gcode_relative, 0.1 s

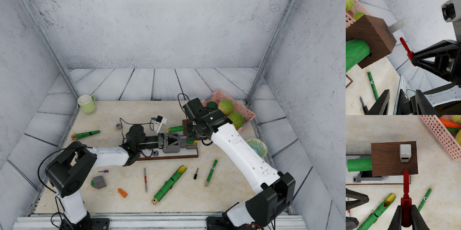R 311 -169 244, 48 0 -88, 3 -100 2, 13. L 302 -89 210, 12 -99 -2, -49 -8 87, 38. Camera -127 -64 881, 65 0 -76, -1 -100 0

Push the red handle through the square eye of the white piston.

T1 G91 G1 X0.5 Y-0.1 Z-0.2 A0.0 B0.0 C0.0 S0.0
T2 G91 G1 X0.0 Y0.0 Z0.0 A0.0 B0.0 C0.0 S38.0
